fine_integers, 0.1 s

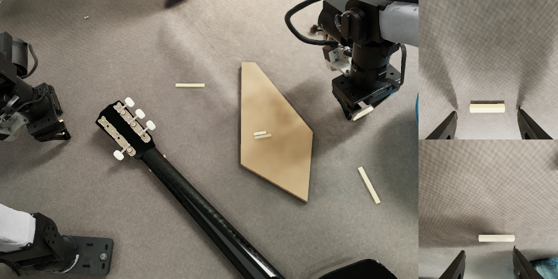R 304 -176 33, -20 -11 -97, 51 -86 -1, 51. L 277 466 18, 0 0 -100, 88 48 0, 65. Camera 8 -6 706, 32 17 -93, 7 -98 -16
30447,-17639,3303,29639,8161,-3504,5073,27714,46556,1833,16069,26970,23,6506

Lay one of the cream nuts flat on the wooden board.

30160,-18115,3610,29555,8165,-3396,5144,27398,46694,1203,16197,27020,-184,6584
